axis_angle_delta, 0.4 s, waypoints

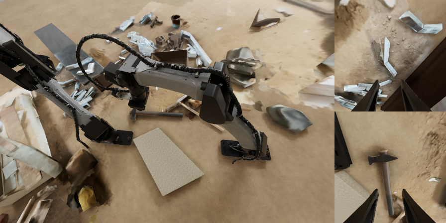R 152 173 93, 4 15 -99, 100 -7 3, 49. L 304 727 102, 9 14 -99, 100 0 9, 44. Camera -88 -4 575, 40 9 -91, 11 -99 -6

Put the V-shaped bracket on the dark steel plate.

right position: -0.9 1.1 -1.0; rotation: -0.33 0.32 0.89 4.2; gripper: 4.9
left position: 0.3 1.8 -1.4; rotation: 0.56 0.18 -0.81 4.8; gripper: 4.5
